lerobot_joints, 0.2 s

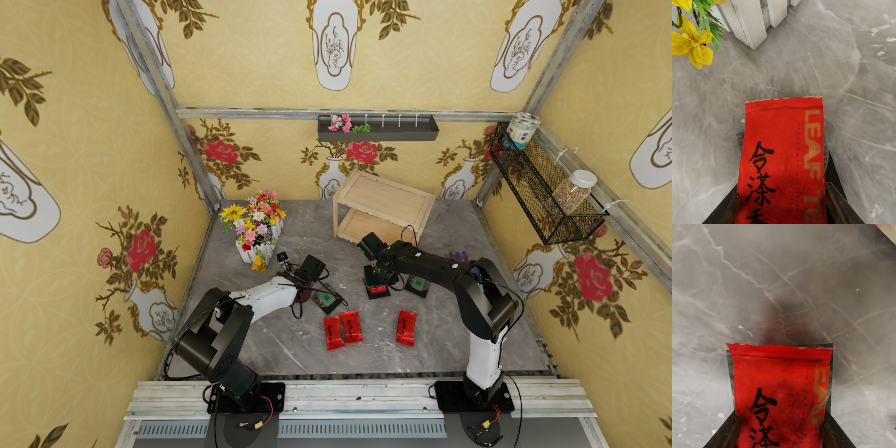R joints 38 112 78 -44 7 29, 333 -74 38, 24 3 -97, 14 -99 0, 44. L joints -32 91 46 -25 -32 -54, 316 218 47, 52 31 -79, 48 -88 -3, 50. Camera -116 71 883, 64 -1 -77, -1 -100 0
{"right_j1.pos": 38.4, "right_j2.pos": 111.6, "right_j3.pos": 78.3, "right_j4.pos": -44.4, "right_j5.pos": 7.1, "right_j6.pos": 28.8, "right_grip.pos": 48, "left_j1.pos": -32.0, "left_j2.pos": 91.2, "left_j3.pos": 46.4, "left_j4.pos": -25.3, "left_j5.pos": -32.2, "left_j6.pos": -53.9, "left_grip.pos": 56}

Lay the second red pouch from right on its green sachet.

{"right_j1.pos": 38.4, "right_j2.pos": 111.1, "right_j3.pos": 78.1, "right_j4.pos": -44.3, "right_j5.pos": 7.2, "right_j6.pos": 28.9, "right_grip.pos": 44, "left_j1.pos": -31.9, "left_j2.pos": 91.2, "left_j3.pos": 46.3, "left_j4.pos": -25.6, "left_j5.pos": -32.2, "left_j6.pos": -53.7, "left_grip.pos": 40}
